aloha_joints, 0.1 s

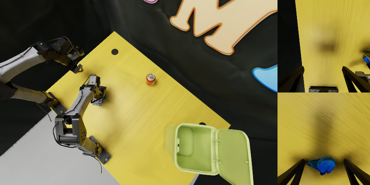R joints 41 112 74 -49 1 -82, 267 7 15, 3 2 -100, 84 54 3, 91. L joints 2 88 74 -65 1 -1, 306 245 141, 17 0 -99, 5 -100 0, 91. Camera 313 -319 898, 18 17 -97, 67 -74 0
[0.043, 1.540, 1.284, -1.138, 0.014, -0.010, 0.99, 0.719, 1.961, 1.284, -0.850, 0.015, -1.432, 0.99]

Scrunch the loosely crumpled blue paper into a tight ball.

[0.043, 1.540, 1.284, -1.138, 0.014, -0.010, 1.00, 0.718, 1.979, 1.297, -0.887, 0.007, -1.459, 0.56]
